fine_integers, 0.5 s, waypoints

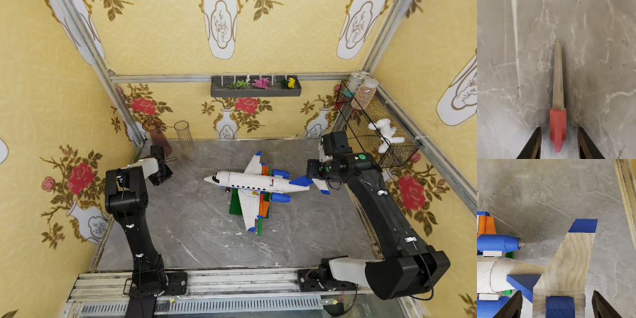R 311 -287 259, 51 -5 -86, -15 -99 -3, 65. L 459 402 19, 30 26 -92, 67 -74 1, 34. Camera -109 17 849, 64 -1 -77, -2 -100 0
31090,-28652,25879,30040,-2396,8400,6548,45942,40182,1860,-27488,-10674,-5755,3412

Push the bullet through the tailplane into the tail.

31161,-29342,29973,29854,-2549,8573,6646,46601,41004,1259,-27303,-10574,-5970,3406
